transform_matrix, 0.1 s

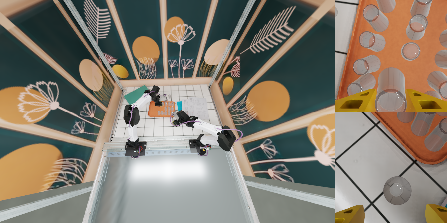R 208 -85 97, 41 44 -80, 73 -69 -1, 52. L 406 56 122, 20 -39 -90, -98 -17 -14, 25. Camera -167 -11 946, 49 0 -87, -3 -100 -2
right matrix: 0.552 0.727 0.408 0.208 0.578 -0.686 0.441 -0.085 0.601 -0.008 -0.799 0.097; gripper: 0.052
left matrix: 0.104 -0.975 0.196 0.406 -0.905 -0.174 -0.388 0.056 0.412 -0.137 -0.901 0.122; gripper: 0.025

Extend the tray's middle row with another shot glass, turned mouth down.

right matrix: 0.558 0.719 0.414 0.211 0.578 -0.695 0.428 -0.086 0.595 0.001 -0.803 0.100
left matrix: 0.108 -0.984 0.142 0.395 -0.912 -0.155 -0.380 0.057 0.396 -0.088 -0.914 0.119; gripper: 0.011
